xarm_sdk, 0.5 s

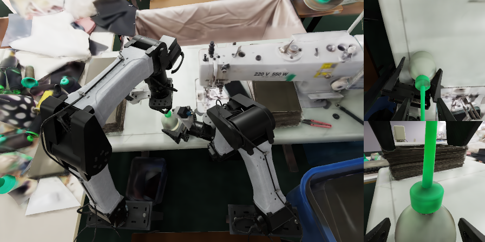R 330 81 36, 35 93 -12, 93 -36 -1, 91. L 334 85 136, 0 0 -100, 100 0 0, 38. Camera -1 -27 693, 45 8 -89, 4 -100 -7
right.set_servo_cartesian([329.6, 80.7, 36.4, -173.9, -83.3, 62.9])
right.set_gripper_position(820)
left.set_servo_cartesian([333.6, 84.6, 136.1, 180.0, 0.1, 90.1])
left.set_gripper_position(339)

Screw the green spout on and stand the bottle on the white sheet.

right.set_servo_cartesian([329.3, 80.6, 34.1, -171.1, -82.8, 60.2])
left.set_servo_cartesian([333.3, 84.7, 135.2, 180.1, 0.1, 90.3])
